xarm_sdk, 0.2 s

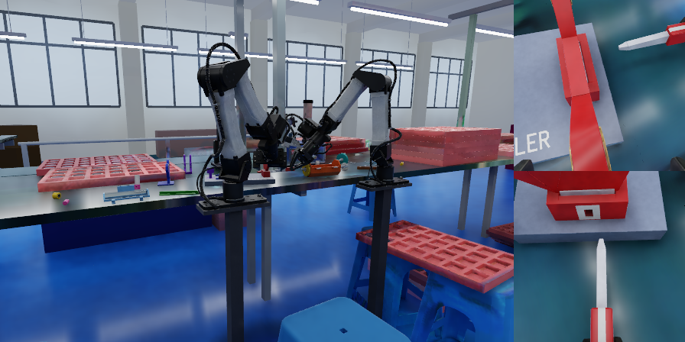R 275 -64 50, 18 67 -72, 96 -29 -3, 11. L 211 74 71, 66 -37 -65, -48 -88 1, 79. Camera -882 649 288, 89 -42 -18, -43 -90 0
right.set_servo_cartesian([275.0, -63.7, 49.9, -177.8, -43.9, 71.6])
right.set_gripper_position(103)
left.set_servo_cartesian([210.9, 73.6, 70.9, 179.3, -49.3, -28.3])
left.set_gripper_position(713)

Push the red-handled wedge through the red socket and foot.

right.set_servo_cartesian([274.0, -55.6, 45.6, -180.6, -46.1, 73.1])
right.set_gripper_position(0)
left.set_gripper_position(722)
